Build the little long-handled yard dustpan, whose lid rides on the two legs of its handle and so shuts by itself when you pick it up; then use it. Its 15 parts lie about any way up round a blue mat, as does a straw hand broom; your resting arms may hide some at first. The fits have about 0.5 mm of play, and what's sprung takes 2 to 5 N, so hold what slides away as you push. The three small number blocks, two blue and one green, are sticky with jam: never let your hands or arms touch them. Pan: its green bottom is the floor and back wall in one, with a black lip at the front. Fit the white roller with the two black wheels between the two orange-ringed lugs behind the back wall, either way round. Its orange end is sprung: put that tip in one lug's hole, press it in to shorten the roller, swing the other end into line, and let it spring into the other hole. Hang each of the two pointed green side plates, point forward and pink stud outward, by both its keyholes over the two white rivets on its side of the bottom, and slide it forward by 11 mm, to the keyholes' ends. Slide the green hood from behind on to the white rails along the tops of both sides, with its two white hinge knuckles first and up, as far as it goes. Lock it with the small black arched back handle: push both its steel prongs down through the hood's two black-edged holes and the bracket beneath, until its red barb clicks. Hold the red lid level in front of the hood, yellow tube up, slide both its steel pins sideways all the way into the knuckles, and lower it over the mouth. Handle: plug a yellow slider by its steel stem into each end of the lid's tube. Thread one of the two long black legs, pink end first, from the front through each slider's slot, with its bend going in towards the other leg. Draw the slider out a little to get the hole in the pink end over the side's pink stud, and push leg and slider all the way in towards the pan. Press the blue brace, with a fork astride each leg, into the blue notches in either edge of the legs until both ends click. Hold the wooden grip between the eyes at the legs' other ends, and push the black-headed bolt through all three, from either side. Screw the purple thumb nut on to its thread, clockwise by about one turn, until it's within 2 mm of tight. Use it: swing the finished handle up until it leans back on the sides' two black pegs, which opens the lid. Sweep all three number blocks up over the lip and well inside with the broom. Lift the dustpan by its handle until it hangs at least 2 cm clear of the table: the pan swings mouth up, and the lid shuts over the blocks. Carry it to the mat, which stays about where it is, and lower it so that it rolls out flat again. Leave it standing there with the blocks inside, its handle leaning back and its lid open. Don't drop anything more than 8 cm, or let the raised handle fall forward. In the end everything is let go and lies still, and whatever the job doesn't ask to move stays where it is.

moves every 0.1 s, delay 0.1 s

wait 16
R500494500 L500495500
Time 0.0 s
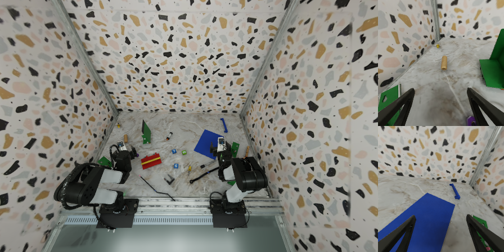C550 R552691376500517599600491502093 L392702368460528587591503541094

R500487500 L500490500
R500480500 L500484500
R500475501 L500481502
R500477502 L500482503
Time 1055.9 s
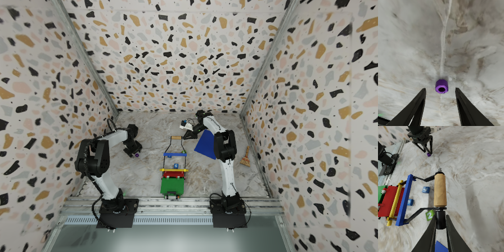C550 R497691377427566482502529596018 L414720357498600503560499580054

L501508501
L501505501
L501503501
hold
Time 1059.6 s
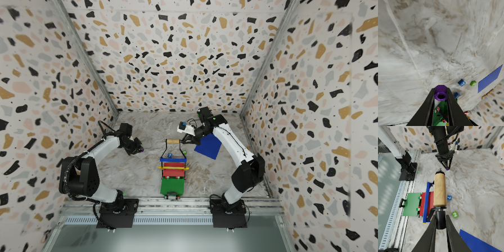C550 R496654343426567494501510599018 L430703359531590529566457562022

R499490471507502498490 L522466507521515490490
R499493476506502497490 L521468506520514491490
R499495475506503497490 L521465505522515491490
R499496475507504497490 L522463504524516491490
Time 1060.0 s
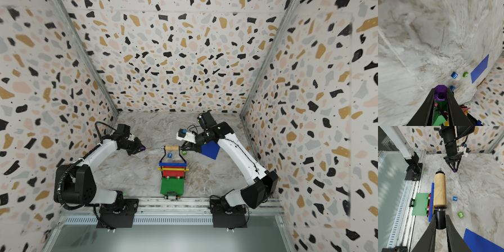C550 R496649330426567496499506600018 L435698359542583537566444550022

R499497481507504498490 L520466504521514492490
R499499479507504498490 L521463502523516491490
R498500480508505498490 L523460501525517491490
R497501489507504499490 L520467501522515493490
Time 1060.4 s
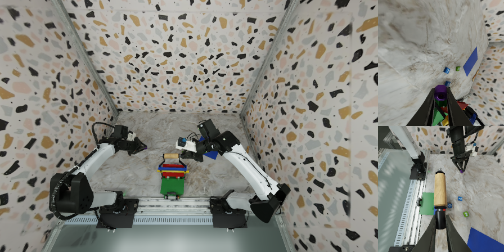C550 R497648318426567497498502600018 L439692359552574542566434535022

R497501489507505499490 L520462499524515492490
R496502490508506499490 L521460497526517492490
R495503487509506499490 L523457492529519491490
R496503487509506499490 L523452491532520491490
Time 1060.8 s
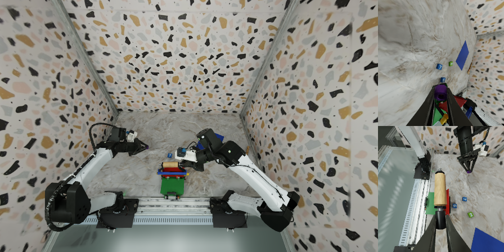C550 R497648309427568498497499600018 L443687357560566545564426522022

R495501502507508500490 L523452489533520491490
R493499514507508501490 L523452487533521491490
R492497520506508501490 L522454484533521492490
R492497520506507501490 L522454481533521492490
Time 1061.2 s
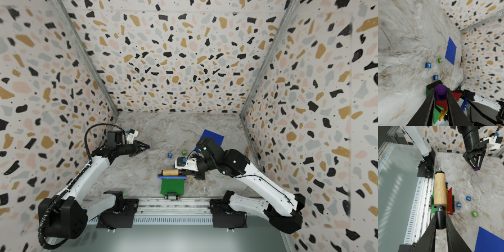C550 R498649300428569499496497600018 L449677353573549548558419494022

R492498519506506501490 L520455478534521492490
R492498519506506501490 L519455476534521493490
R492498518507505501490 L517457475535521493490
R492498518507505501490 L516458473535521494490
